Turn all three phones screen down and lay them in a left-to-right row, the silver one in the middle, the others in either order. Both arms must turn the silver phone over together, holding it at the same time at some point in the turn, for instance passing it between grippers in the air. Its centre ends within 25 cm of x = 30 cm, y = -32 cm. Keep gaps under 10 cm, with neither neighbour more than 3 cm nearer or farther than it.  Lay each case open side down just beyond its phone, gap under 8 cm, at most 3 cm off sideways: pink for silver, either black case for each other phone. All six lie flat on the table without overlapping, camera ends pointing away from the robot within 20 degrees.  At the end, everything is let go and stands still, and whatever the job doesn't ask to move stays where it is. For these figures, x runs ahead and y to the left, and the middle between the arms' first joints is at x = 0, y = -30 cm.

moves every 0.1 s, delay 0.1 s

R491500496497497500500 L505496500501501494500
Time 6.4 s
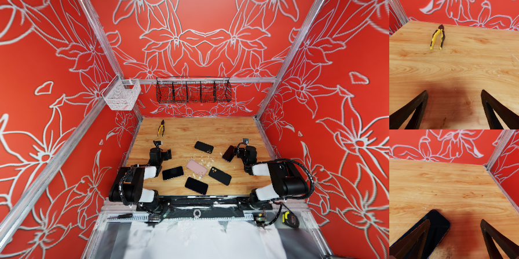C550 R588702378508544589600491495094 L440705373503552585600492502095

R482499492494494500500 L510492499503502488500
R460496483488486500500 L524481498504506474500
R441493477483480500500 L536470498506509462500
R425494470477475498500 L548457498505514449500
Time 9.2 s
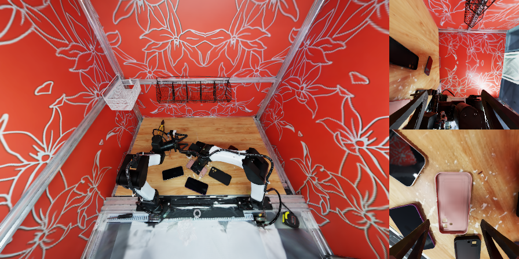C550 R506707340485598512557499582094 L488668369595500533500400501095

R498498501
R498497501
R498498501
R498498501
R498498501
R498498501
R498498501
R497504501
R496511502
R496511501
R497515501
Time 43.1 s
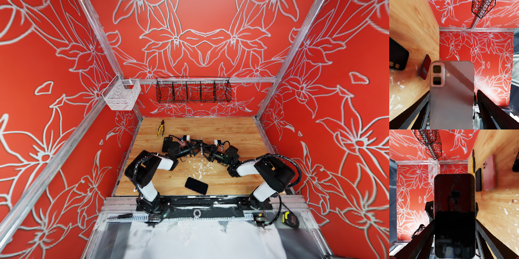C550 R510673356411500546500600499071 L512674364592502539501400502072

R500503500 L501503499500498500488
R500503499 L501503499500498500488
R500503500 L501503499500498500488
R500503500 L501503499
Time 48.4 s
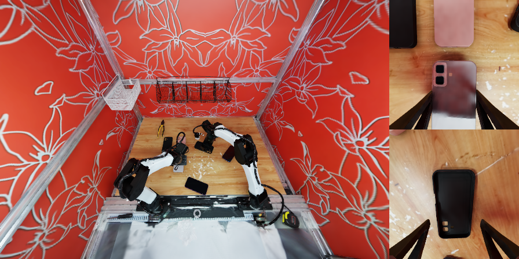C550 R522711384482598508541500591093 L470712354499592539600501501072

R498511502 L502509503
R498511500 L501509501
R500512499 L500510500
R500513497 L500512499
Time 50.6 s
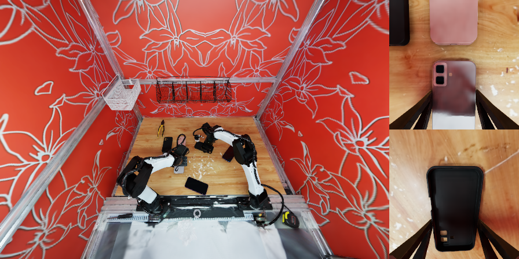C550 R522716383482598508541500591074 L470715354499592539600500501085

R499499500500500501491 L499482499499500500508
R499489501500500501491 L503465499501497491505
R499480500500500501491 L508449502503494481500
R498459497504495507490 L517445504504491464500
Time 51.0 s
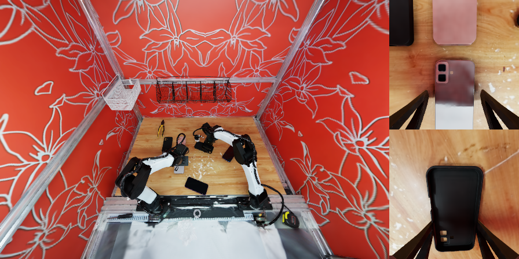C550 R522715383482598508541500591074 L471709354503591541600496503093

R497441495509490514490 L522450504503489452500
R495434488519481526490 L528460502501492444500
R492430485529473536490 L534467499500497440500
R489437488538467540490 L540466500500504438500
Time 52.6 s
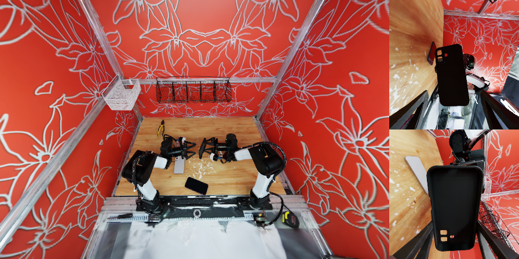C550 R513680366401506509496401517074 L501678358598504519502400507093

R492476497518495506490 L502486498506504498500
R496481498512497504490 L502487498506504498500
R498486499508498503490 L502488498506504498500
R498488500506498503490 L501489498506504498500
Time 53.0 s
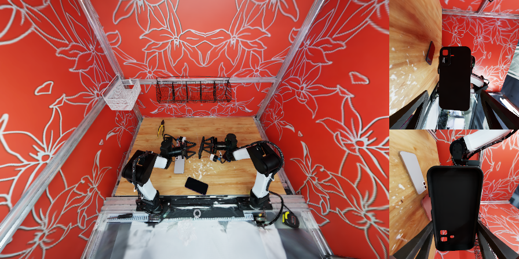C550 R512677365400502506498400506074 L501676358598502518501400505093

R498488500505499503490 L501493498504503499500
R498490501504499502490 L500497499
R499493500
R499496500
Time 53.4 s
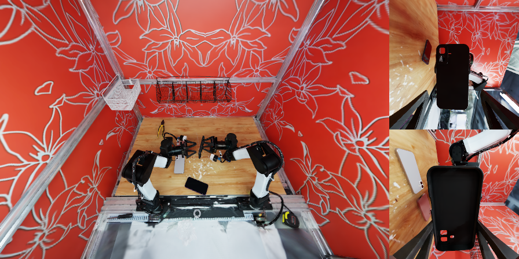C550 R511675365400500505500400501074 L502674358599500515500400502093

hold
hold
hold
L506501499
L512501497
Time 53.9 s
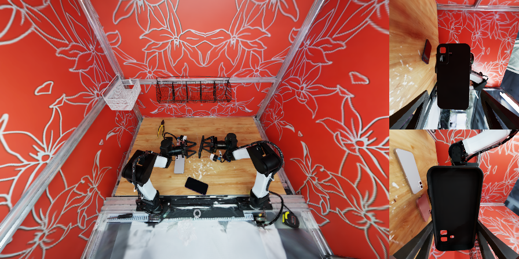C550 R511674365400500504500400501074 L502674357599500515500400502093

L519501496
L524501496
L520501499
L515502502500496500500
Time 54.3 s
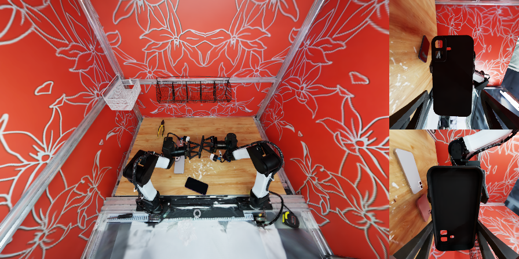C550 R511674365400500504500400501074 L509673354599500512500400501093

L508504505499496500500
L505505505499496500500
L503503504500497500471
L502500503500498500471
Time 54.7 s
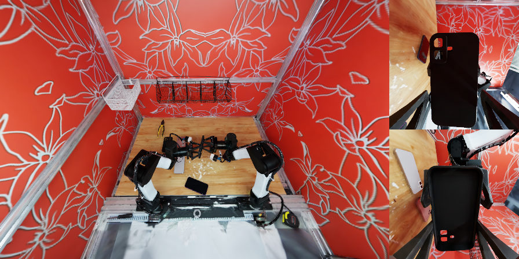C550 R511674365400500504500400501074 L511675355599501514501400502082

L502500502501498500483
L502500502501498500490
R501499500500500500521 L502500502500498500490
R501499500500500500521 L502500502500498500490
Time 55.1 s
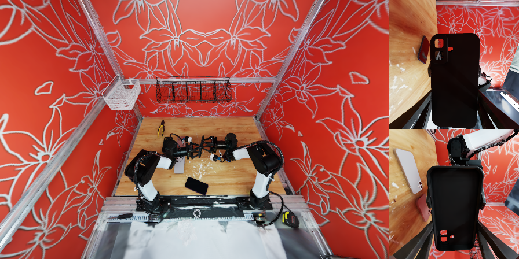C550 R511674365400500504500400501078 L511675355599501514501400502075

R509500498499500500515 L494501505
R518502496497501500500 L484502508500497501490
R527507496482506498500 L480510519499489511490
R533513497466512496500 L479518529498480520490
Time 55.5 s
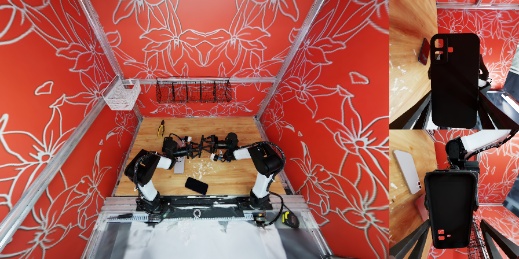C550 R514673364400500505501400503093 L508676358598503519502400502075

R534518500450518495500 L484525534498476533490
R533523503440523495500 L485531540498474543490
R533530507432528495500 L486543539496477553490
R534536508428531496500 L483554534493481559490
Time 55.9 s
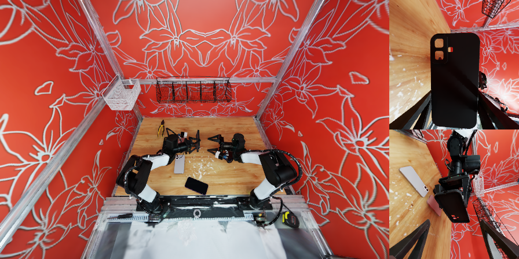C550 R523671363402508520502411545093 L507676371585529543532405502075

R534540508427534497500 L478560528492487565490
R535543507426537497500 L474564524491492568490
R535545506427540497500 L470565519490498570490
R536542506430542497500 L467561515490503571490
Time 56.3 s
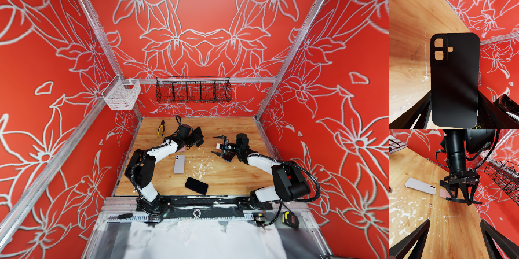C550 R531677364412529538522455587093 L507686385551570550578438508075

R537537507434545498500 L466559510489507565490
R538535506437547497500 L465559506489509560490
R539535504440551497500 L466554495489507543490
R539534502443553496500 L469546489491504528490
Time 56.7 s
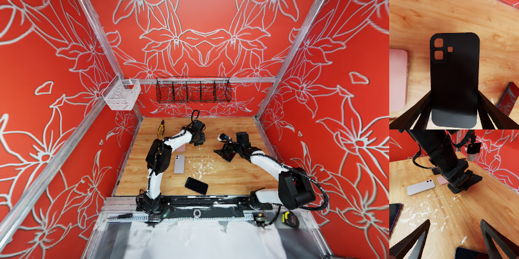C550 R540682366431556546559506581093 L505701392511589544599487503075

R540534500447555494500 L474528486493502516490
R539536499450556493500 L481515490496500509490
R540538498453558490500 L485512490496500507490
R541539496456560488500 L486513489495499506490
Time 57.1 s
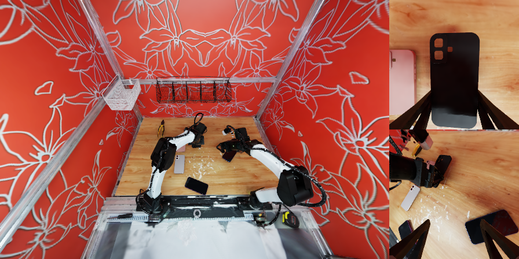C550 R549686369457579543590531532093 L502705391503591542600496501075

R543537495462562485500 L486512489495499505490
R544536494466563482500 L487512489495499505490
R543537493473559480500 L488511490495499504490
R542537493477556478500 L492506493497499503490
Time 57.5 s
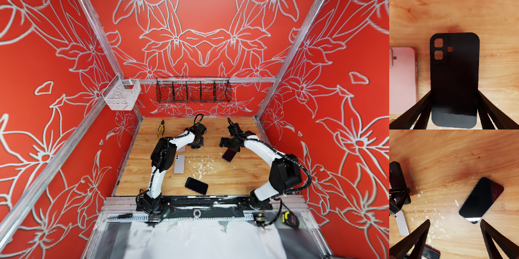C550 R557693370489595529593520469093 L500708389501592540600499501075

R534538491484540482500 L495503496
R525538492490525486500 L497501498
R518528492494513491500
R513522493495506493500
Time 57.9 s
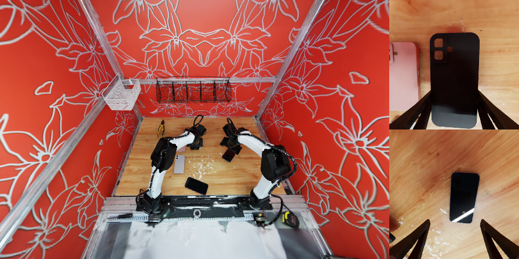C550 R563700370507598519579506439093 L499709388499592538600501501075

R510518495496503494500
R509518495496501494500
R509518495496501494500
R509518494495500494500
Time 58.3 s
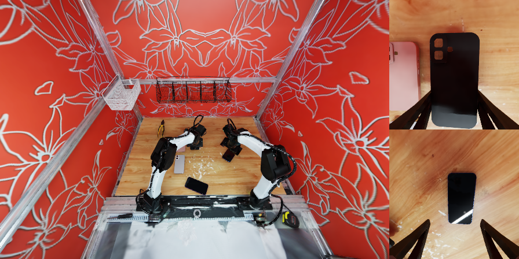C550 R564700370509598519578505437093 L499709388499592538600501501075

R508515495496500495500
R505509497497500497500
R503503499
hold
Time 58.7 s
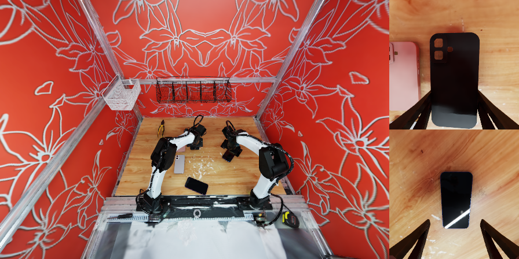C550 R566704368513598515577500437093 L499709388499592538600501501075

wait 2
R500507501 L501504501
R499514502 L502509501
R499514502 L502508502
R500515501 L503510503
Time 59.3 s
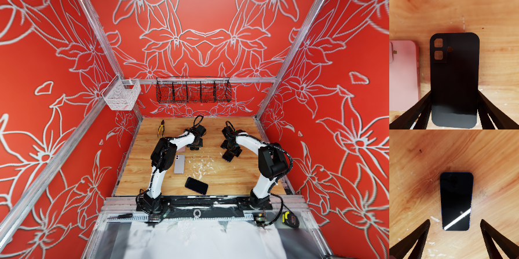C550 R566707368513598514577499437093 L498710388498593538600501501075

R499513502 L503511503
R499513502 L503513503
R499513502 L502514502
R499511502 L502513503
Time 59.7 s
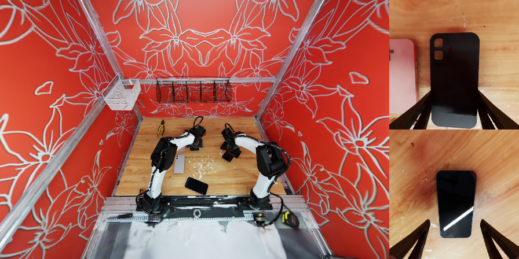C550 R566712368513598514577499437093 L498711388499592538600501501074

R499507502 L502513503
R499507501501500500500 L501513502499500500490
R500508500 L501514501
R501509498 L501517500
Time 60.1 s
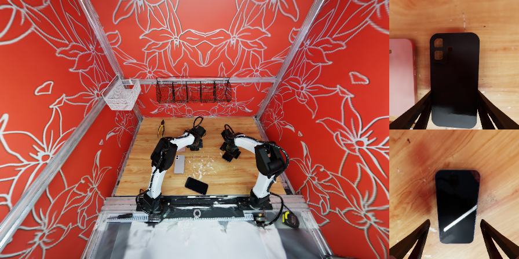C550 R566714369513598515577499437093 L499712388499592539600500501074

R501507499 L501516499
R500503500 L502514500
L502512501
L502511502
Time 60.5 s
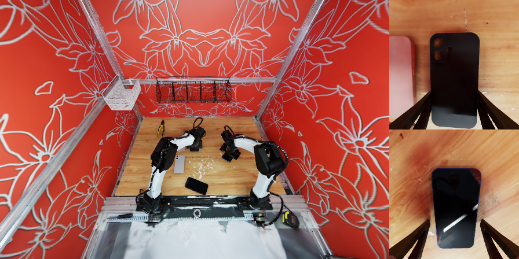C550 R566715368513598515577499437093 L498713387499592539600501501074

L502511501
L502511501
L502510501
L501506501
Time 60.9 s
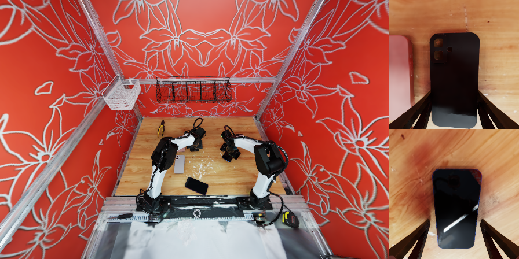C550 R566715368513598515577499437093 L498715387499593538600501501074

L501501501
hold
hold
hold
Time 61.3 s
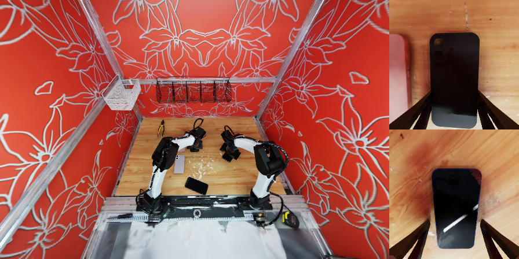C550 R566715368513598515577499437093 L498716388499592538600501501074

R500500500500500500466 L501500500500500499517
R501500500500500500466 L501500500500500500517
R501500500500500500481 L501491499499500500516
R500500501500500500489 L500483499
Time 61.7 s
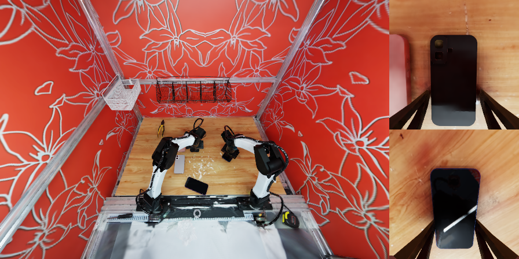C550 R566715368514598515577499437071 L498716388499592538600501501091

R500491500500500500489 L499466495500497490500
R500481500500500500489 L500450492502494481500
R495464500503492504490 L500442483504490464500
R488446501506483508490 L500436481506487451500
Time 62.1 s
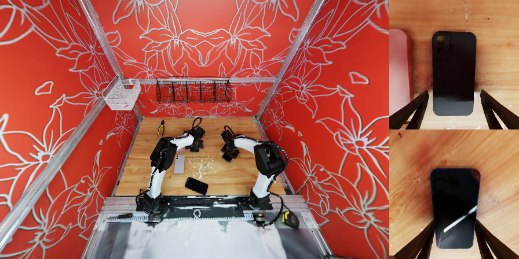C550 R566715367514598513578497437071 L497710384507593536599490505092

R476439504513466515490 L504441480506488442500
R467440506519453520490 L511446483507491437500
R462452504525444520490 L517448483507498435500
R460465502528439518490 L519444482507503435500
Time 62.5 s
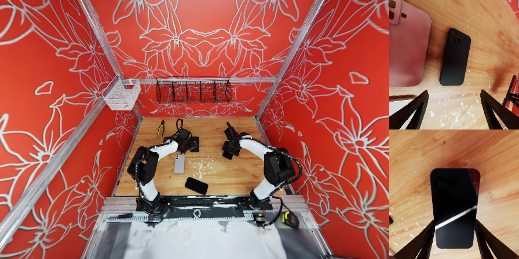C550 R561700366494596527594515468071 L492701374546578542579443521092

R457469504533437516490 L520435481509511435500
R454464511540437516490 L519426479512517436500
R452458515548438515490 L518422473514526441500
R451454516553438514490 L517419466516532446500
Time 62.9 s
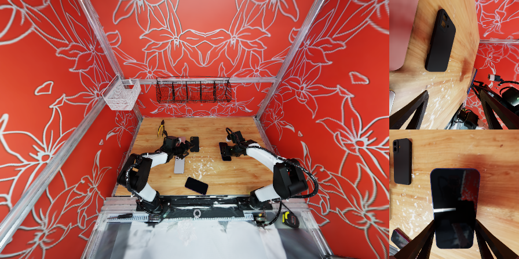C550 R553700362465587535593527527071 L493694368582541541535409522092

R451451516559440513490 L520427467517532459500
R451448515563441512490 L521441465516529471500
R452444513567443511490 L519454471514522482500
R453440511570445510490 L517466477512514490500
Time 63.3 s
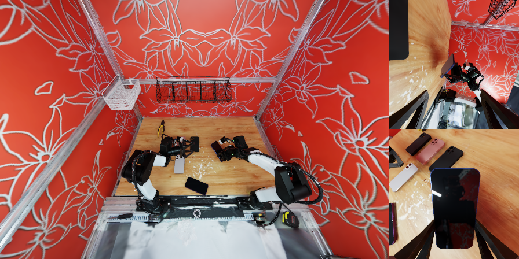C550 R543698362438567540562511578071 L499680363597507523505401510092

R454439510574448510490 L513477483509509494500
R456444506575450509490 L507484489507505496500
R458447502577453508490 L503488494506503497500
R458445499579455509490 L501491495505503498500
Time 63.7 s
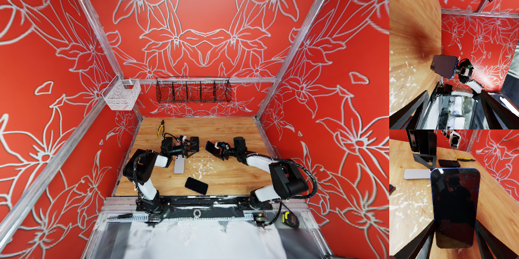C550 R533692365417541538523464590071 L502676360598502518501400505092

R459443496582457509490 L501492495504503499500
R459443491583459509490 L501493495504503499500
R461444490581462510490 L501493496504502499500
R463443492579466511490 L501493497504501499500
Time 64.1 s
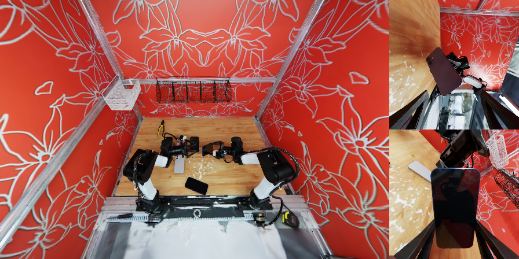C550 R522687365404518523498417556071 L502676359599501517501400504092

R467448494563474511490 L501495498
R470456494547481509490 L501496498
R480465493531487507490 L500497498
R488472494521491505490 L500497499
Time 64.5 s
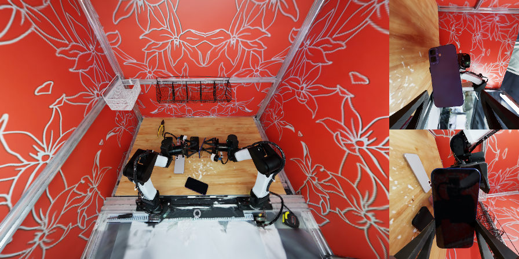C550 R513680366401505510497401514071 L502675359599501516500400502092

R495478496515494504490 L499498499
R497480497511495504490
R497480497510495504490
R497480497509495504490
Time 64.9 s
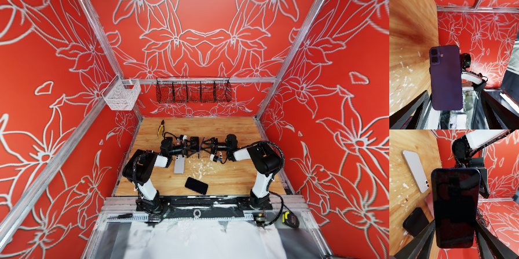C550 R513679365400504508497400508071 L502674359599500516500400502092

R497483498508496504490
R498487498506497503490
R499493498503498501490
R499498499
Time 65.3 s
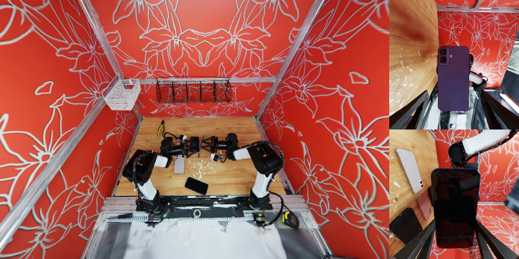C550 R512674365400500504500400500071 L502674359599500516500400502092

hold
hold
hold
L505500499
L510500496
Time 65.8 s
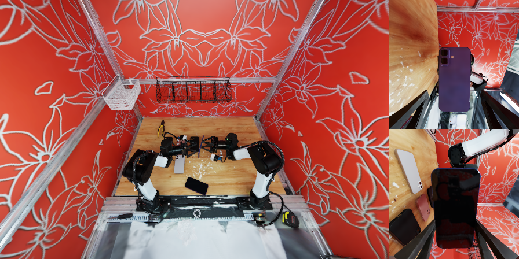C550 R512674365400500504500400500071 L502674359599500516500400501092

L516500494
L520500493
L516500496
L512500499
